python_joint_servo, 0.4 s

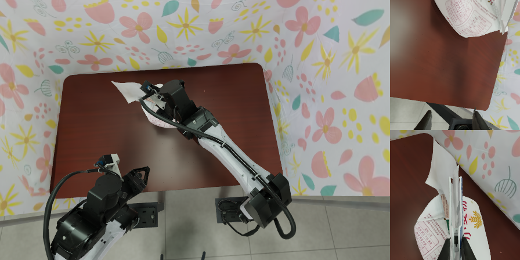R joints 36 97 86 -27 -3 -19, 395 69 262, 61 52 -60, 75 -62 23, 10. L joints -33 32 52 -65 1 -63, 150 133 237, 59 -39 -71, 29 -71 64, 39. Camera 74 -37 909, 30 -1 -95, -6 -100 -1
right.servo_j([0.626, 1.693, 1.508, -0.475, -0.050, -0.334])
right.gripper.move(0.010)
left.servo_j([-0.575, 0.566, 0.904, -1.129, 0.009, -1.107])
left.gripper.move(0.039)

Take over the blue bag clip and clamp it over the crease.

right.servo_j([0.609, 1.668, 1.457, -0.474, -0.071, -0.335])
right.gripper.move(0.000)
left.gripper.move(0.040)
